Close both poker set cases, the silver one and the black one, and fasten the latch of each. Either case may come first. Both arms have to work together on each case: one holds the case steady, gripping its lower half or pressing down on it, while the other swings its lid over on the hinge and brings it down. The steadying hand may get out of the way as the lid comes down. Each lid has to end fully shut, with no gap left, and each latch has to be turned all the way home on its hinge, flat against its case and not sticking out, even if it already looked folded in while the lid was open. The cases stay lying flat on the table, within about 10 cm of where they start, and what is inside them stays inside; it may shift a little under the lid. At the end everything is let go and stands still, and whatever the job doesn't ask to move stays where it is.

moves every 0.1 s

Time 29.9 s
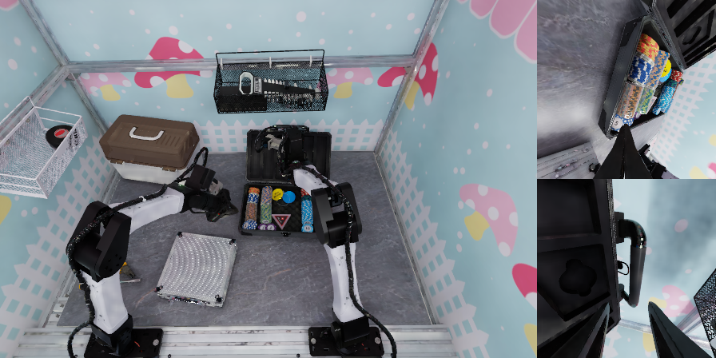C551 R524672448515521597499402521053 L469702379564574520570433526000

R472491503503491503500
R472491503503491503500
R472491503503491503500 L501499501
R472491503504491503500 L500499501
R472490503504491504500
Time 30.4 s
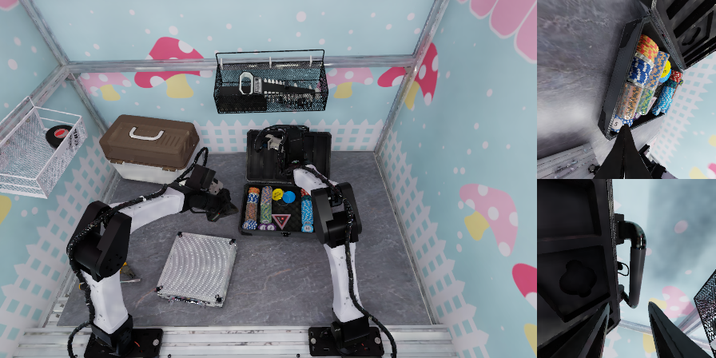C551 R523672448514521597499402521053 L469702379564574521569433526000

R476492503503492503500
R477492502503493503500
R478492502503493503500
R478494502503493503500
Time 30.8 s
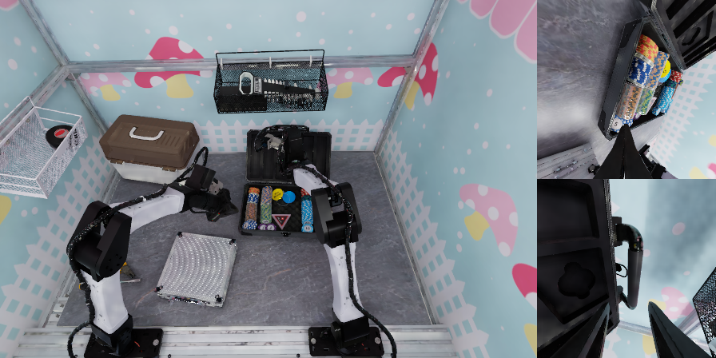C551 R523671448513520597500402521053 L469702379564574521569433526000

R479494502503493503500
R478494501503493503500
R478494501503493503500
R478494501503493503500
R479494501503494503500
R479494501503494503500
R479494501503494503500
R479494501503494503500
R479494501503494503500
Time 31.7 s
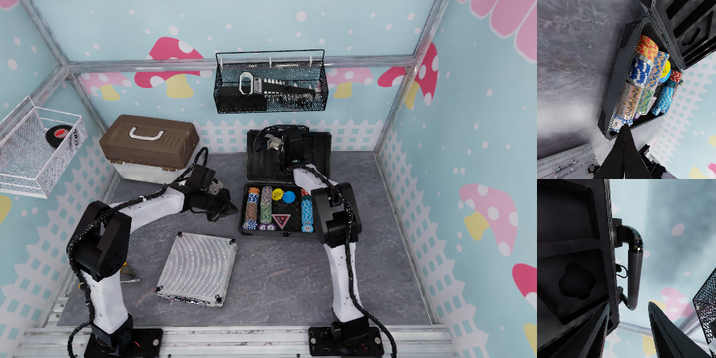C551 R522671449513520597500402521053 L470702379564574521569433526000

R480494501503494503500
R482493502503495502500
R484493501503495502500
R487493501502496502500
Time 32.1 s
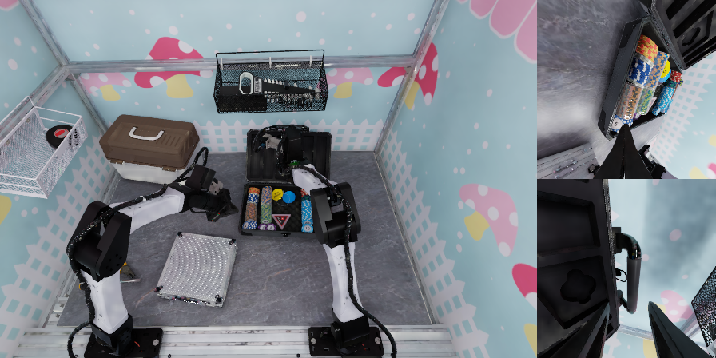C551 R520671449510520597500402520053 L470702379564574521569433526000

R489494500502497501500
R489495500502497501500
R490495500502497501500
R490495500502497501500
R491495502502497501500 L502502500
R492495504502498501500 L503505499
R493494509502498501495 L506511499500501500500
